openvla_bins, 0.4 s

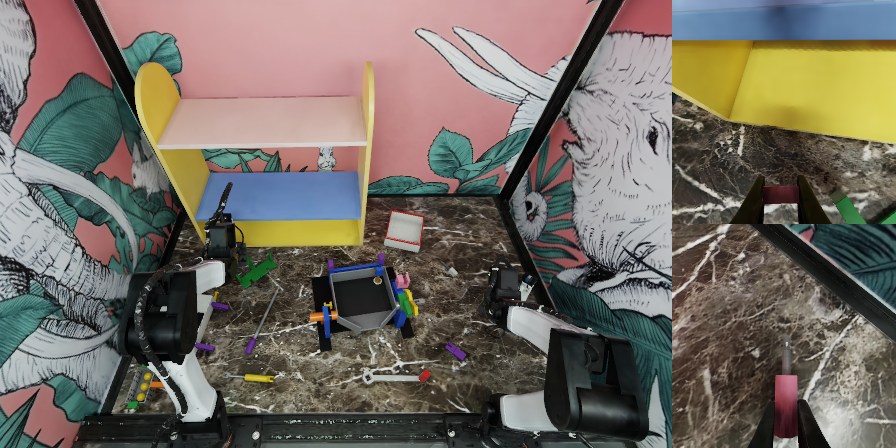R 456 236 896, 50 22 84, 66 53 -53, 14. L -318 78 990, -26 -11 96, 97 -4 26, 21. Camera 878, 0 -64 -77

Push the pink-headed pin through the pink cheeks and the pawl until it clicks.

118 124 132 116 104 102 0 169 120 113 122 156 150 0
